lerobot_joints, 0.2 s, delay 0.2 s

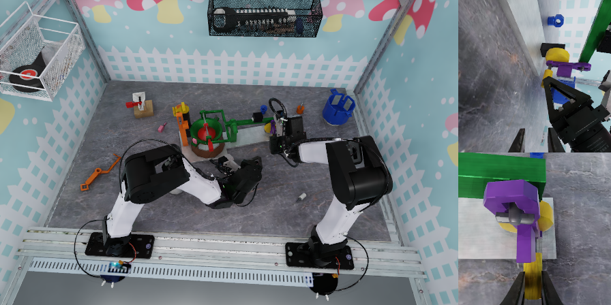R joints 16 98 45 8 0 0, 407 -191 42, 68 19 -71, 27 -96 0, 15. L joints -67 120 57 39 -41 -107, 293 -114 61, 86 -39 -33, 30 -13 94, 20. Camera -198 -32 845, 56 2 -83, 5 -100 1
{"right_j1.pos": 15.8, "right_j2.pos": 98.1, "right_j3.pos": 44.6, "right_j4.pos": 8.5, "right_j5.pos": 0.2, "right_j6.pos": 0.2, "right_grip.pos": 16, "left_j1.pos": -67.5, "left_j2.pos": 120.3, "left_j3.pos": 56.6, "left_j4.pos": 38.9, "left_j5.pos": -40.6, "left_j6.pos": -106.8, "left_grip.pos": 22}

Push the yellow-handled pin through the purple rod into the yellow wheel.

{"right_j1.pos": 15.9, "right_j2.pos": 98.8, "right_j3.pos": 45.3, "right_j4.pos": 8.5, "right_j5.pos": 0.4, "right_j6.pos": 0.3, "right_grip.pos": 0, "left_j1.pos": -67.5, "left_j2.pos": 120.3, "left_j3.pos": 56.6, "left_j4.pos": 38.9, "left_j5.pos": -40.6, "left_j6.pos": -106.8, "left_grip.pos": 22}
